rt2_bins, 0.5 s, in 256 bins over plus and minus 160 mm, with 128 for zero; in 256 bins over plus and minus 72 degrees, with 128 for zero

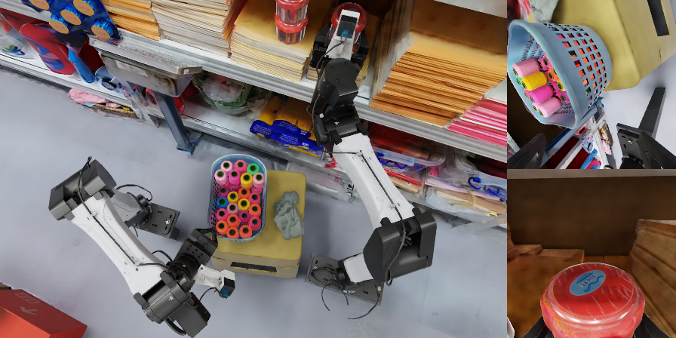R 462 -109 151, 100 0 9, 0 -100 3, 64. L -39 73 -111, 62 -9 -78, -73 28 -62, 88. Camera -91 -76 705, 32 11 -94, 29 -96 -1

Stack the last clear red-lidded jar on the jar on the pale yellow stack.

0 127 128 128 128 128 128 192 128 128 128 128 128 128 18
